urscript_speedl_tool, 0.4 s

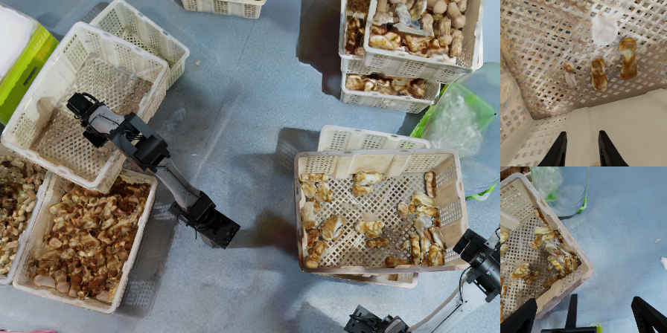R 575 1529 239, 27 89 37, 81 -1 -58, 94. L -458 1852 652, -13 98 11, 66 1 75, 32. Camera 2209, 0 96 29, 100 0 0

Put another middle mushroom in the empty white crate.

speedl(in_tool([0.000, 0.000, 0.000, 0.00, 0.00, 0.00]), a=5) # right
rq_move(0) # right
speedl(in_tool([-0.053, 0.077, -0.114, -0.08, 0.02, 0.42]), a=5) # left
rq_move(166) # left
